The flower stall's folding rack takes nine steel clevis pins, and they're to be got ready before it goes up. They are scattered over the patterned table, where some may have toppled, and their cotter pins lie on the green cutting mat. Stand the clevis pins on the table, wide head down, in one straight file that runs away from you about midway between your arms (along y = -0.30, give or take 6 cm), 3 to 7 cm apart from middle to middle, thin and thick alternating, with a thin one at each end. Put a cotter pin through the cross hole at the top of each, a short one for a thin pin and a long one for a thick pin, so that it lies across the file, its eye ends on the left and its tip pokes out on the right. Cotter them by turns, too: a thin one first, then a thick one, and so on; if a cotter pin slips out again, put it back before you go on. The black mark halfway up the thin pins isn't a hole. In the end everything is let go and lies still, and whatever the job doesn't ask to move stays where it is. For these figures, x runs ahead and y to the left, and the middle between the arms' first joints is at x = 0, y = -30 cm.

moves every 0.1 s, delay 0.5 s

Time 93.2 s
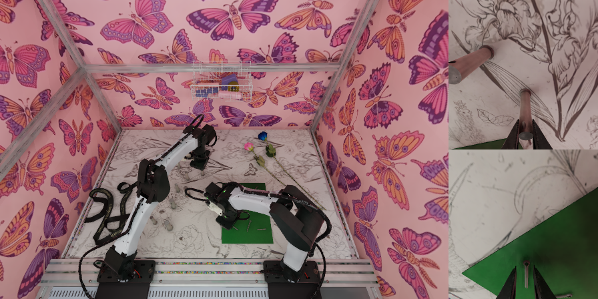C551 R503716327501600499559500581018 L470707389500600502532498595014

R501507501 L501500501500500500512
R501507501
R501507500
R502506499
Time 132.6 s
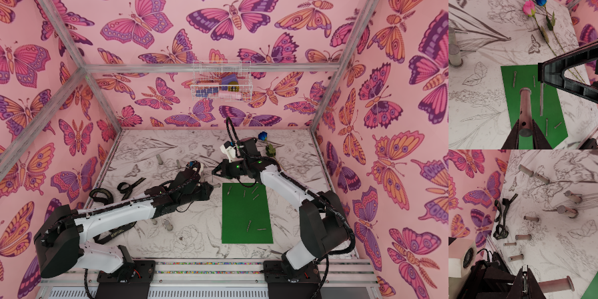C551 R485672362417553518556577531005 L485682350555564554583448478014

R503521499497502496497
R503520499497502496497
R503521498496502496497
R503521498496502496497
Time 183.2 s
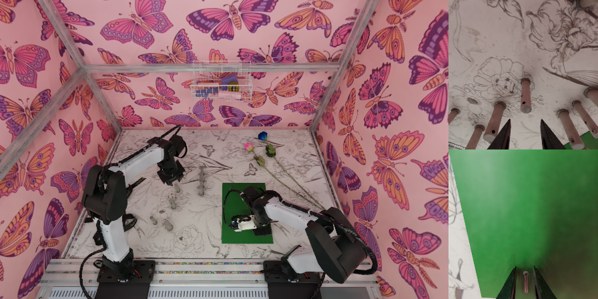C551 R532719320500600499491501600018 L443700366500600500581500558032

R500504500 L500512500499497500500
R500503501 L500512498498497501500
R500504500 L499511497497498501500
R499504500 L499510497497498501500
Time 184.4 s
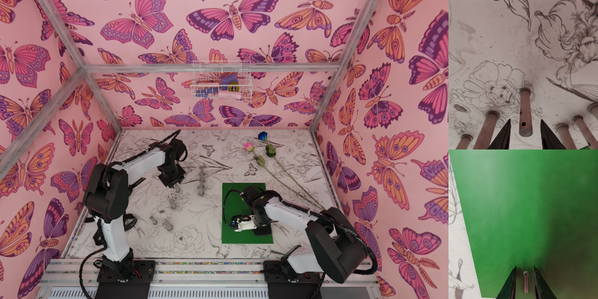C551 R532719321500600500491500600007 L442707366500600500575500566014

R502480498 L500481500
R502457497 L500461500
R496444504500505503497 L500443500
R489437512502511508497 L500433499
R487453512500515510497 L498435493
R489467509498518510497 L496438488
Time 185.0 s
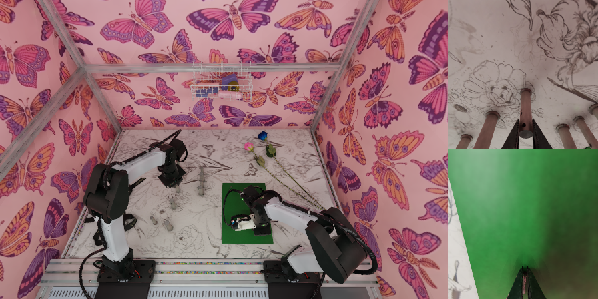C551 R532719321500600500491499600005 L442707366500600500575500566014

R490477506498516509497 L496448486
R485477511498518512497 L503455483501505498490
R480474517499520514497 L511461481504509495490
R476471523499522517497 L519469481508513492490
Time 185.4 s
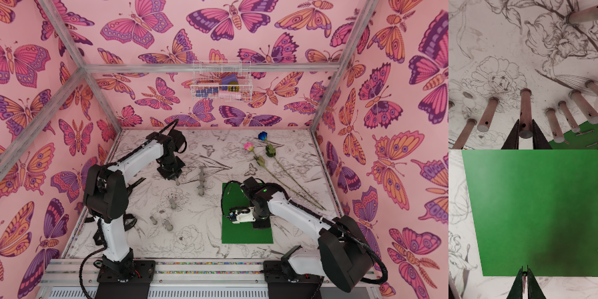C551 R528705326493600504497496600005 L443691370501600502575498566014

R473470526500523518497 L527469482513516489490
R472470526499523519497 L530474484517518488490
R471469527498523520497 L531480489518518488490
R471468528498523521497 L532484494520518487490
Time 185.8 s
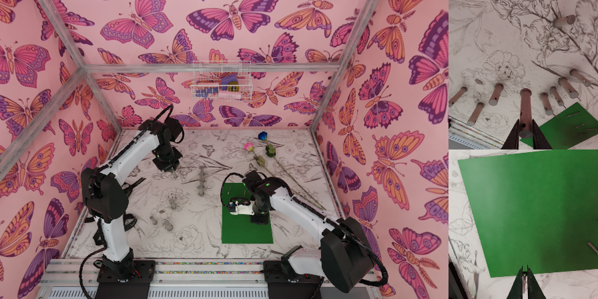C551 R526701328486599502514500599005 L443680368501600501575498566014

R471467529497523521497 L534484498522518487490
R470466528497523521497 L535482499523517487490
R470465529496522522497 L537479500525517486490
R470465529496522522497 L537478501526517486490
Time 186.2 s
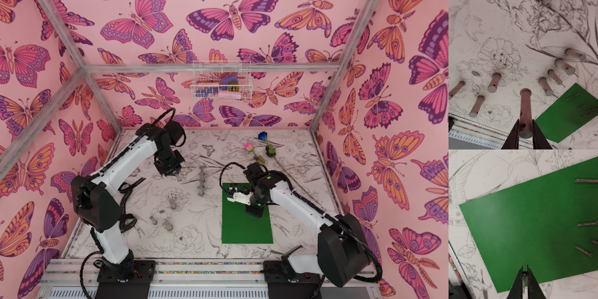C551 R519697334472596504534506594005 L450676361510599508583487554014

R470464530495521523497 L537477502526517486490
R470462531494521523497 L538477503527516487490
R470460532494520524497 L539477504528516487490
R470458532494519524497 L538480503529516487490
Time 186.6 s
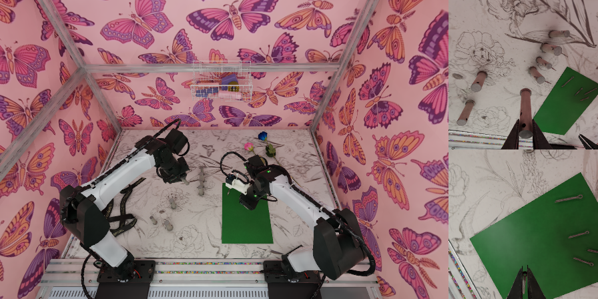C551 R513693341458591507552518584005 L458677357520596518589474539014

R470457531493519524497 L537480505530515487490
R470455531493518524497 L538483507531513487490
R470453532492517524497 L539485508532513487490
R472453531493516524497 L539485509532512487490
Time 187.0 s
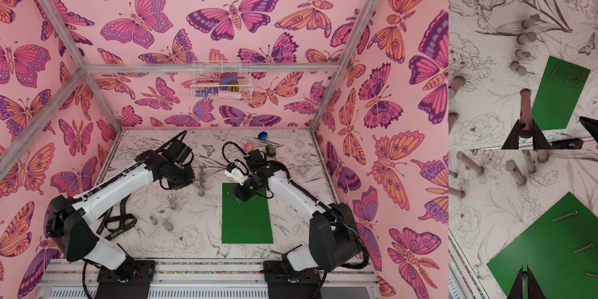C551 R506688348445583509564535569005 L467679353531591528590463520014

R474454528494514522497 L536482510531510487490
R478457524495511519497 L533475513529508486490
R483461519499507515497 L527467515525505487490
R483467515501505513497 L521462517521503488490
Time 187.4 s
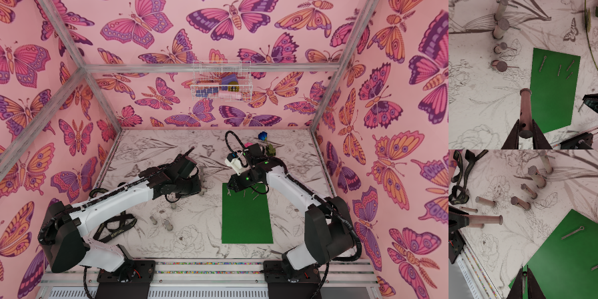C551 R499683355433574511567553551005 L475685348541584536590456501014

R483472510502504511497 L516461516517501489490
R483475509503503510497 L513465513514501490490
R484479507502503509497 L510468510512501492490
R484482504502502508497 L510470509512502492490
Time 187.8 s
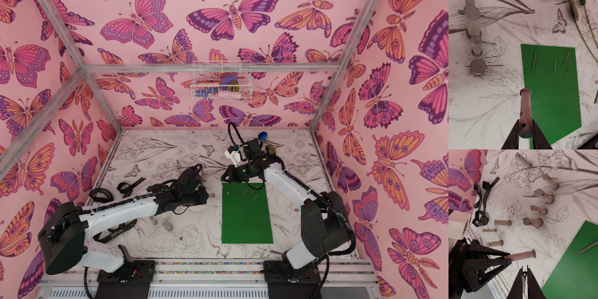C551 R494679360425565513565567536005 L481691346547577544588454486014

R485485503502502507497 L509472507510501493490
R485485503502502507497 L508478506508501494490
R487484504503501506497 L505487504505501496490
R490483505504501506497 L503494503502500498490
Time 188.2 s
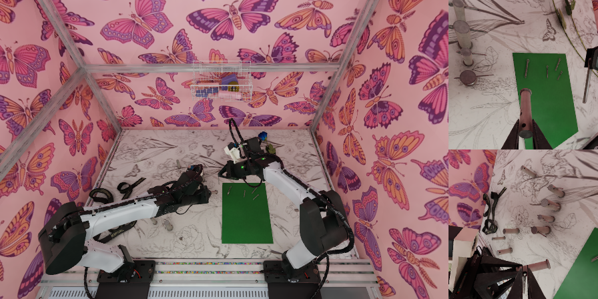C551 R491676362422560516562572532005 L483689348549572548586452483014

R493483505504500505497 L501498501
R494483504505500504497
R495483503505500504497
R495483504505500504497
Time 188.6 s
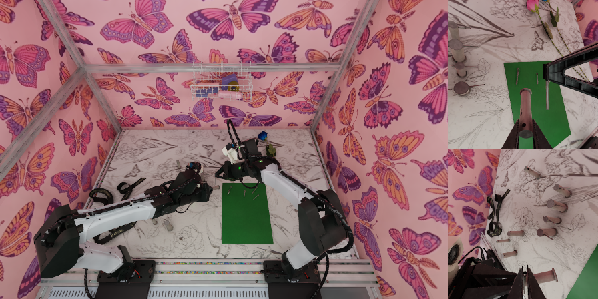C551 R488677362420558516560575528005 L485682350554565553583449478014

R496484503504499503497
R497485502504499503497
R497487501503499502497
R498487502503500502497
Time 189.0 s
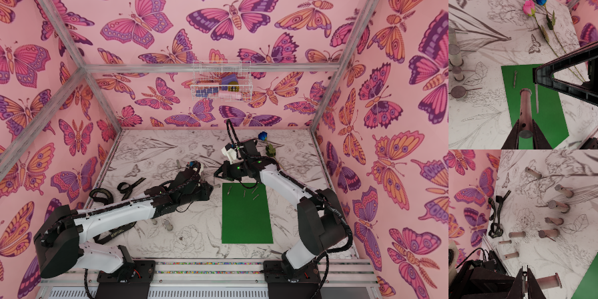C551 R487677362420557517560575528005 L485682350554564554583449477014

R498488502503500502497
R499490502503500501497
R500493501
R500496500
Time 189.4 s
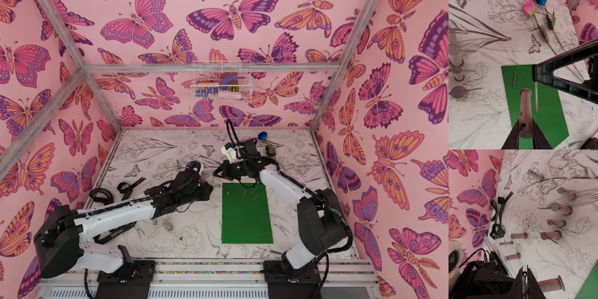C551 R486676363419556517559576529005 L485682350554564554583449477014

hold
hold
R501502500
R501502500
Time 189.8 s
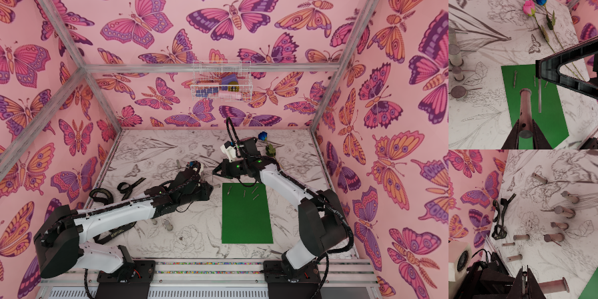C551 R486673363418554518557576531005 L485682350554564554583449477014

R501502500
R501502500
R501502500
R501502500
R501502500
R501502500
R497507499500499498497
R494511498500498497497
R492513498500497496497
R493515500499497496497
R495516500498499497497
R497518498498500497497
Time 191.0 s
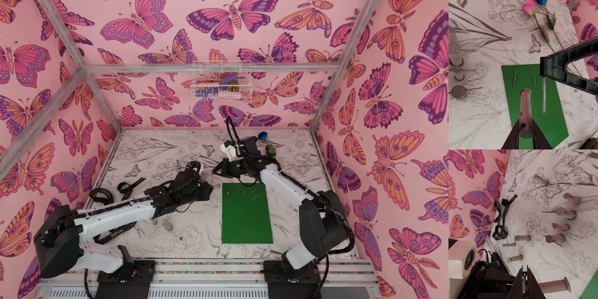C551 R486672363418554518557576532005 L485682350554565554583449478014

R498516498498500497497
R500515498498501498497
R501515500498501498497
R501515500498501498497
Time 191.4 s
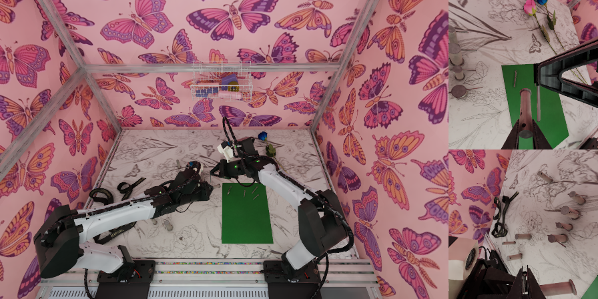C551 R484673362418555516557574535005 L485682350554565554583449478014

R501515500498501498497
R501515500498501498497
R501514500498501498497
R500510500
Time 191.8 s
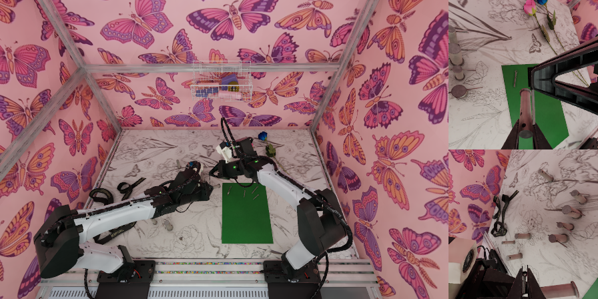C551 R483673361418556516557574535005 L485682350554565554583449478014

R500507499
R500505497
R501503495
R502501495
R502499495
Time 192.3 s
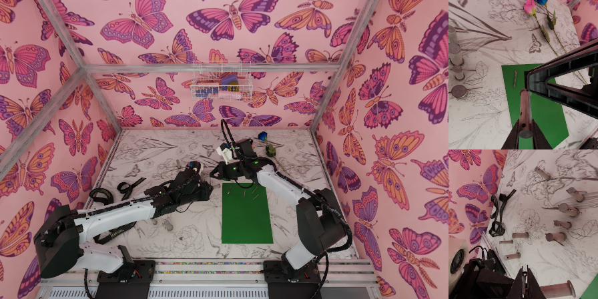C551 R483676361419557516559573534005 L485682350554565554583449478014

R502498495 L501498502
R501497496 L501498502
R501496495 L501497502
R501496495 L501498502
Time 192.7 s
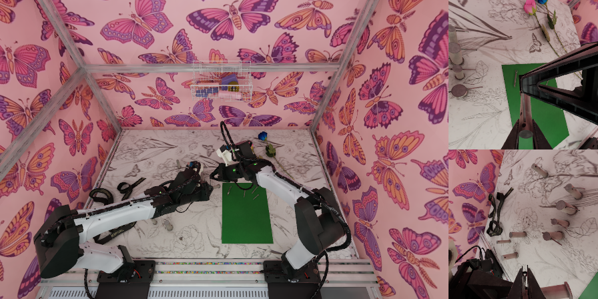C551 R483678361420557516559573534005 L485682350554565553583449478014

R502496495 L501498502
R502496495 L501498502
R501496496 L501498502
R501498496 L500498502
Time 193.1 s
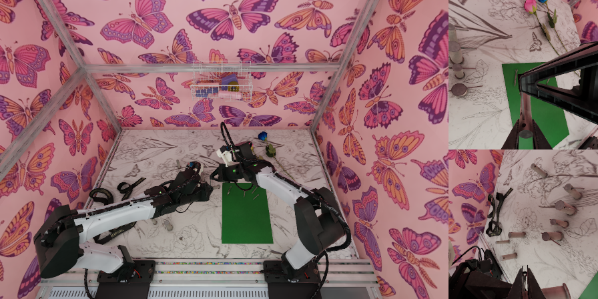C551 R483679361420557516559573534005 L485682350554565553583449478014

R501500497
R500501497
R500501497
R500501497
R500501498
R500501498
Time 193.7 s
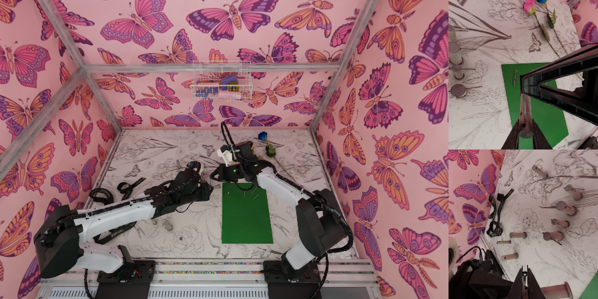C551 R484677360420557517559573534005 L485682350554565553583449478014

hold
hold
R499501498498500501497
R499501496
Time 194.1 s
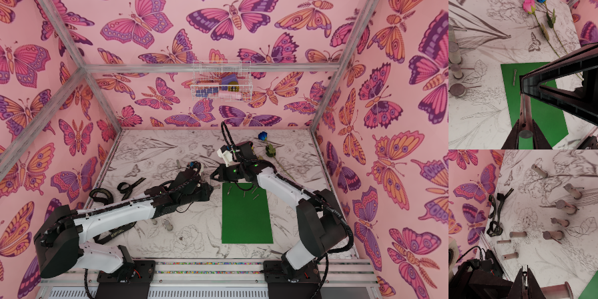C551 R484677360420557517559573534005 L485682349555565553583449477014

R499501497
R499501497
R499501497
R499501497
R499501497
R499501497
R499501497
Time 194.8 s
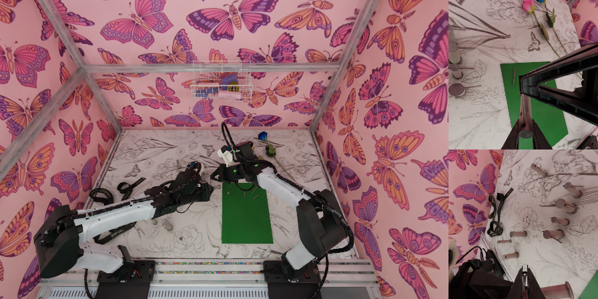C551 R484678360420557517559574532005 L486682349555565553583449477014

R499501498
R499501498
R499501498
R499501498
R499501498
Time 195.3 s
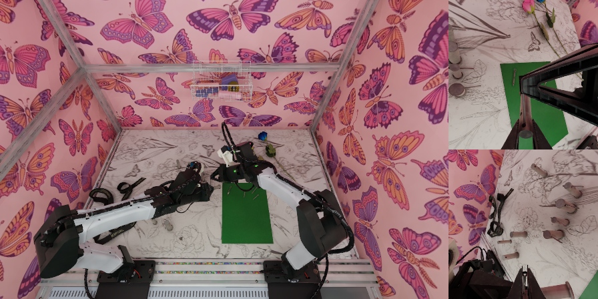C551 R484677360420557517559574533005 L486682349555565553583449477014

hold
hold
R501500500502499499497 L500501499501502501490
R502500499505497499497 L499500499503503503490
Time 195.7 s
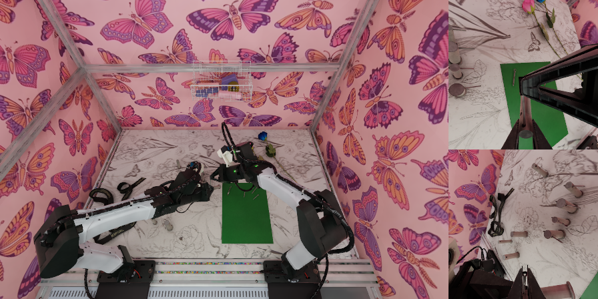C551 R483678359419557515558574532005 L485682350554565553583449477014

R502500498507496499497 L499501499504505504490
R501499498508495498497 L499501500505505505490
R501499498509495498497 L499501500505506505490
R500500498509495498497 L499501500505505505490
R500500498509495498497 L498501500505505505490
R500500498509495497497 L498501500505506505490
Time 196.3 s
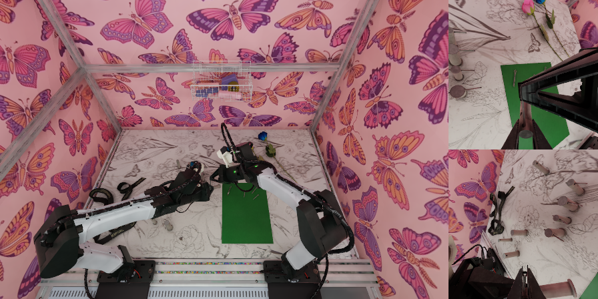C551 R483678359419557515558574535005 L485682350554565553583451475014

R500500498509495497497 L498501500505506506490
R500500498509495497497 L498501499505506506490
R500500498509495497497 L499502499505506505490
R500499500510496498497 L499502498505506505490
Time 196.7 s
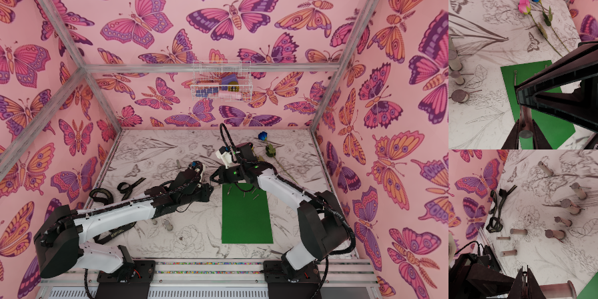C551 R483677358419556515557571543005 L486682350555565553584456468014

R501497502510498499497 L500503496503505504490
R501498501508499499497 L500503496501504502490
R501500500506500499497 L500503496
R501501498505500499497 L500503496
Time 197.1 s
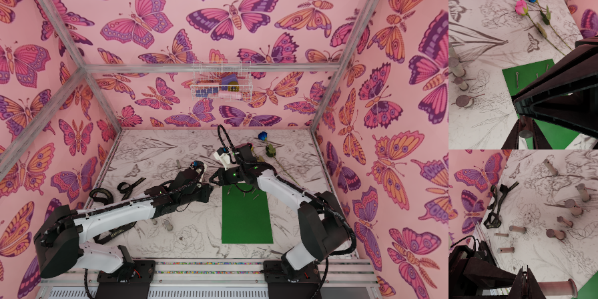C551 R483678355419557512555567549005 L485682351554564554584462462014

R500502497504500499497 L500503497
R500503496504500499497 L499502497
R500503497503500499497 L499502498
R500502498
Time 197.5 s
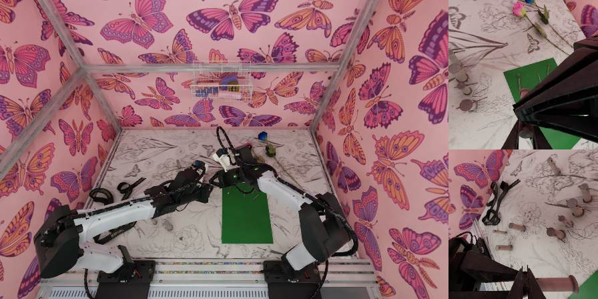C551 R483678355419557514554565553005 L485682350554564554584465457014

hold
L499498501
L499498501
L499498501
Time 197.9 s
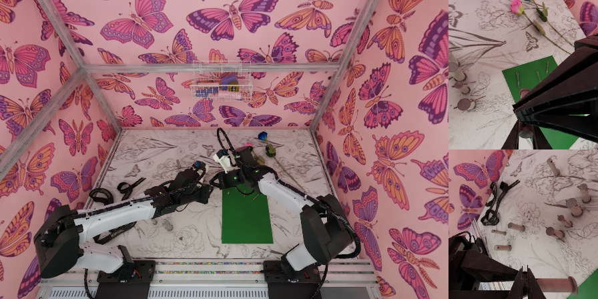C551 R483679354419557515555564555005 L485682349555565552583465456014

L499499501
hold
hold
hold
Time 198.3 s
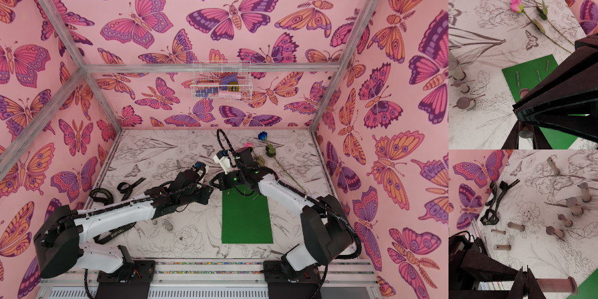C551 R483679354419557516555563555005 L485683349555565552583465456014

hold
hold
hold
R500501500500500500515
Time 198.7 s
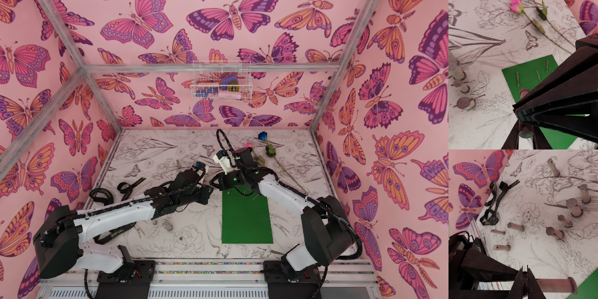C551 R483678354419557516555562556005 L485682349555565552583465456014

R500501500500500500515
R500501499499500500512
R498498497 L501499501
R498498497 L501499501
R498498497 L501499501
R512492498496500500500 L501498501
R526487498494501498500 L501498501
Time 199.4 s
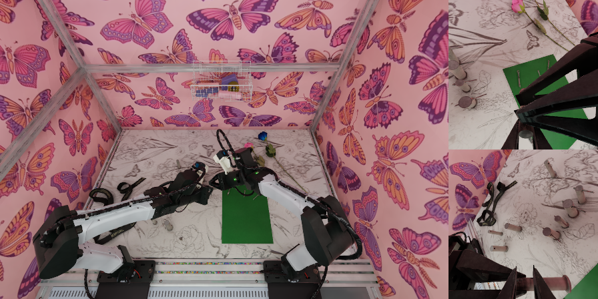C551 R484679355420558518556561556018 L485683349554565553583466457014

R527485499494501498500 L501499501
R528493505492505494500
R527502514490509491500 L501503497
R530507524490514488500 L499508490490499502490
R533513531489517486500 L496509488483495501490
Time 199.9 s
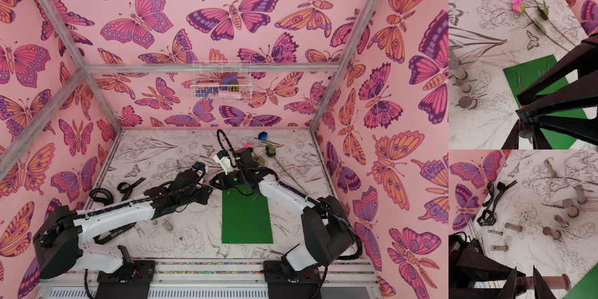C551 R486679354420559516557563554018 L485682349554565553584466457014

R534519531488519483500 L494509487478491500490
R536521532488521482500 L492513485475489500490
R538521532489522481500 L489520484472487502490
R539521533490523480500 L487525482470487503490
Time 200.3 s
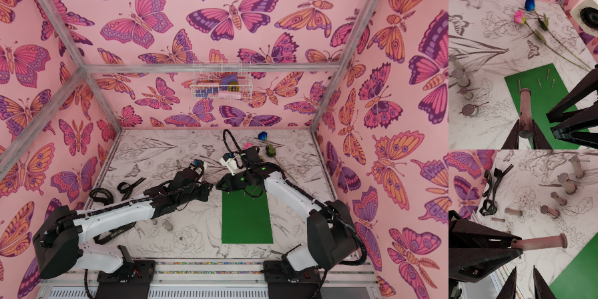C551 R493679350424564507561567543018 L485680352554562557584465459014

R540521533490524479500 L487527482470486504490
R541522533491524479500 L486527481470485505490
R543522533492525479500 L486526480470484505490
R544522532492525478500 L485525480470484505490
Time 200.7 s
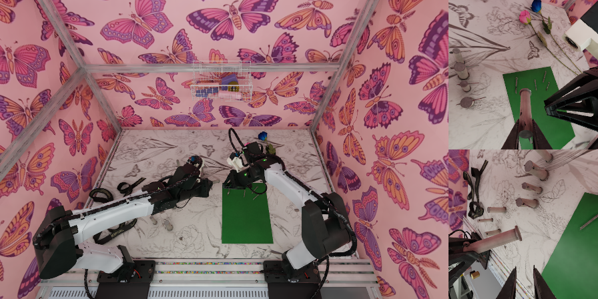C551 R500685353434575504573564523018 L484676352551566555585455475014

R544522532493525478500 L483525479470483506490
R544521532494525478500 L483525478470482507490
R545522531495526477500 L482525477472481509490
R546522531495526477500 L481525477474480511490
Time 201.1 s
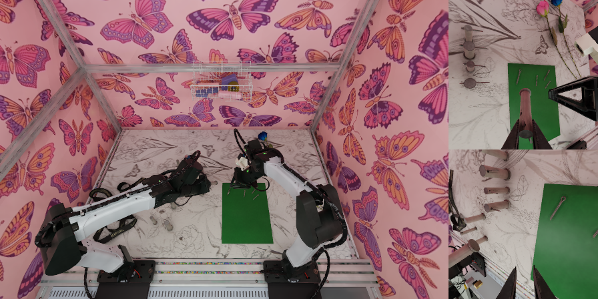C551 R508691357447584502585553502018 L483676351545575548586449498014

R547521531496527476500 L480525476476479514490
R548521531497527476500 L478524477477478516490
R549521530498527475500 L477524477478478517490
R549521530499527475500 L476523475477478517490
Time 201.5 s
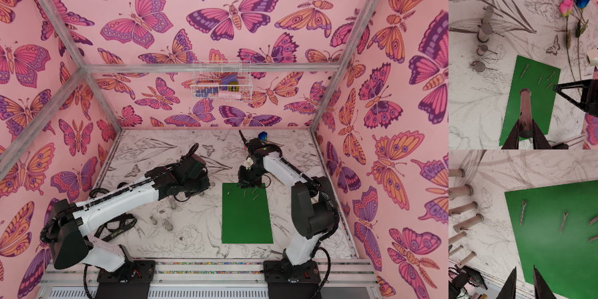C551 R516697360461592499590538480018 L481676351538583541583450524014

R547523529500526476500 L475523474477478517490
R546525528501524477500 L474522473476478516490
R538526524502518482500 L473521472475478516490
R531526523504513486500 L473521471475478515490
